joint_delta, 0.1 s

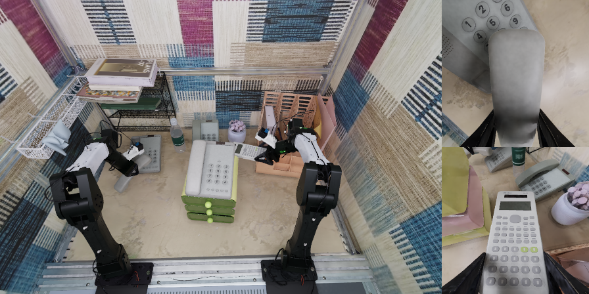R joints -8 113 96 -59 -51 -69, 435 -234 166, 25 75 -62, 93 -36 -6, 78. L joints 11 111 89 -57 10 46, 406 353 90, 20 -14 -97, -59 -81 0, 52. Camera -133 -53 896, 64 -1 -77, -2 -100 -1

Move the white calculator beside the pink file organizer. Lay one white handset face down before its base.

R443436450463457416459 L494471487469512595459
